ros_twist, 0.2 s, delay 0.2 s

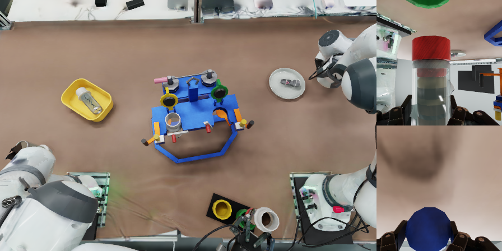R 540 -736 78, -1 -70 -71, 100 -1 0, 62. L -84 -190 216, 79 -58 -22, 59 81 -2, 52. Camera -14 30 934, 33 2 -94, 0 -100 -2

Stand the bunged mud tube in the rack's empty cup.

right_twist: {linear: {x: 0.002, y: 0.002, z: -0.003}, angular: {x: 0.02, y: -0.01, z: 0.00}}
right_gripper: {position: 0.023}
left_twist: {linear: {x: -0.010, y: 0.004, z: -0.052}, angular: {x: 0.00, y: 0.00, z: -0.09}}
left_gripper: {position: 0.013}
